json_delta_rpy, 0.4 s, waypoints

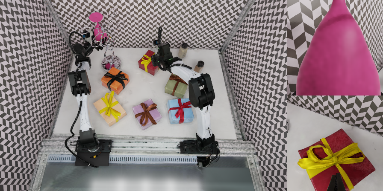R 545 -48 146, 71 31 -63, 40 -91 0, 0. L 679 311 201, 70 -67 25, -68 -73 -8, 81. Camera -184 20 1004, 46 0 -89, 1 -100 0

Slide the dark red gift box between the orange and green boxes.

{"right": {"position": {"x": 37.2, "y": 15.8, "z": -13.5}, "rotation": {"roll": -0.3, "pitch": 0.4, "yaw": 0.8}}, "left": {"position": {"x": -1.1, "y": 3.0, "z": 8.0}, "rotation": {"roll": 1.1, "pitch": -1.1, "yaw": 0.0}, "grip": 0.80}}
